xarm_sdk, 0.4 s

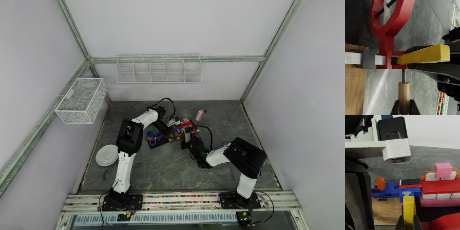R 360 -25 97, 88 39 -29, 39 -92 -6, 9. L 343 30 82, -33 -69 -64, -64 -33 69, 12. Camera -114 58 871, 64 -2 -77, -2 -100 1
right.set_servo_cartesian([360.2, -25.2, 96.5, -168.4, -72.9, 11.7])
right.set_gripper_position(85)
left.set_servo_cartesian([342.6, 29.9, 81.7, 133.0, -19.6, -43.1])
left.set_gripper_position(108)

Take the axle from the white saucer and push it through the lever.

right.set_servo_cartesian([360.1, -25.2, 96.3, -168.5, -72.9, 11.8])
right.set_gripper_position(0)
left.set_servo_cartesian([344.1, 27.3, 81.2, 132.8, -19.9, -43.4])
left.set_gripper_position(5)
